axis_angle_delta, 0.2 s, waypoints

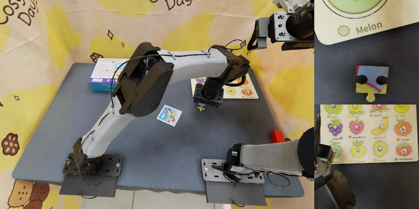R 270 -280 311, 47 1 -88, 2 -100 0, 92. L 252 -167 49, 11 -1 -99, -23 -97 -1, 45. Camera -88 3 558, 54 4 -84, 5 -100 -1

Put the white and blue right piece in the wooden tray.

right position: 0.0 0.0 0.0
left position: 0.3 -0.1 0.0; rotation: -0.03 -0.59 -0.81 1.5; gripper: 4.6
